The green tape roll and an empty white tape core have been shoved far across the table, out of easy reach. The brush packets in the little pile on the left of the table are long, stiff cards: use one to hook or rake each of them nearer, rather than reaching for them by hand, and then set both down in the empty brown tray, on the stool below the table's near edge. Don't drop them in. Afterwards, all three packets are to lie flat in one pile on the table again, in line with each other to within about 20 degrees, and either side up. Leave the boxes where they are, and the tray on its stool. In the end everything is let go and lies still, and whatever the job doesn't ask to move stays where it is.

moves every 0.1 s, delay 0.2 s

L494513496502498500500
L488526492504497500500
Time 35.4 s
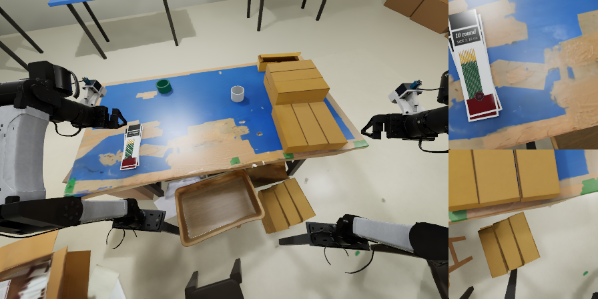C558 R617604328505588547600499491095 L394605347503588548600500495095

L485533489505496500500
L484529491509496501500
L485526496511497501500
L486526498511498501500
L486526498511498500500
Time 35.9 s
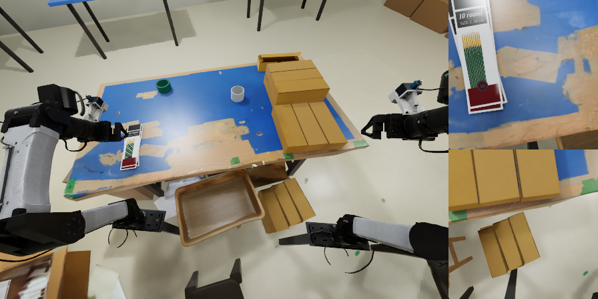C558 R617604328505588547600499491095 L389618342499588548600501501095

L485527498511498500500
L486526498511498501500
L486526499511499501500
L486527499512499501500
L486526499512499501500
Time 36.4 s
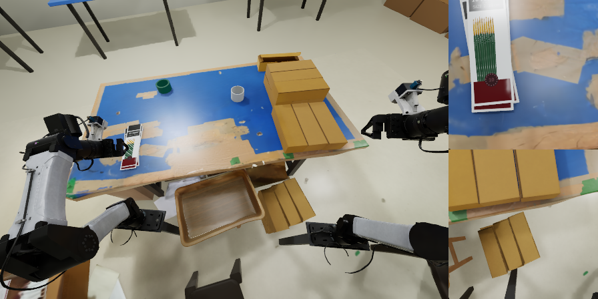C558 R617604328505588547600499491095 L382633337495584554600501509095

L486526498512499501500
L486524499512500502500
L486523500511500502500
L492513503509501502500
L493508505509502502500
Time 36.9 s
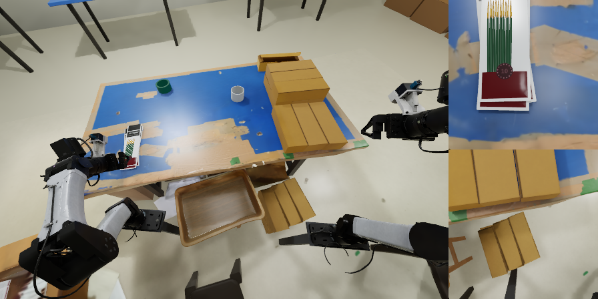C558 R617604328505588547600499491095 L375649332490580560599500516095

L494505505509502502500
L493509501508501501500
L496508501507501501500
L497505502506502501500
L498502503506502501500
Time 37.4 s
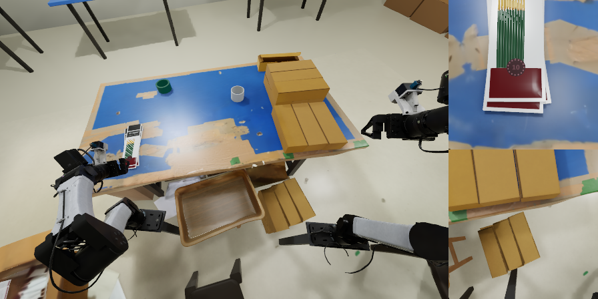C558 R617604328505588547600499491095 L372656331488576564598500519095

L498502503505502501500
L499504502505501500500
L499505502505501500500
L499504501504501500500
L500500502504502500500
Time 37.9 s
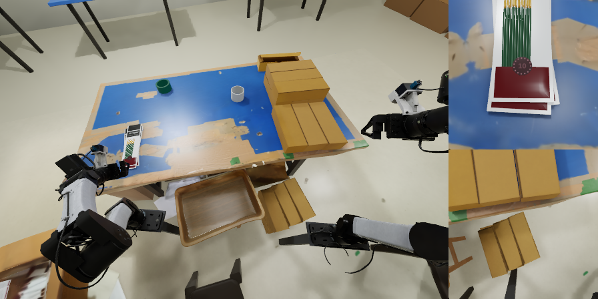C558 R617604328505588547600499491095 L370659330487574566598501520095

L501497503503502500500
L502497503503502500500
L503498503503502499500
L503498503502502499500
L503499502
